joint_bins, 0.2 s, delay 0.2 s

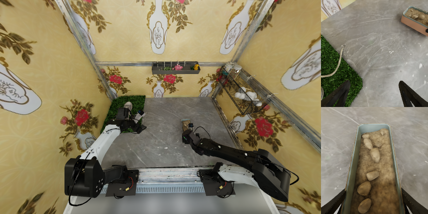R joints 43 74 30 -14 31 34, 261 -172 58, 68 -6 -73, -1 -100 7, 81. L joints -6 76 54 -36 29 35, 317 199 151, 43 -52 -74, -75 -66 4, 92. Camera -51 52 789, 64 0 -77, -1 -100 -1

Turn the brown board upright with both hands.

128 128 129 127 128 128 205 128 129 129 128 128 128 255
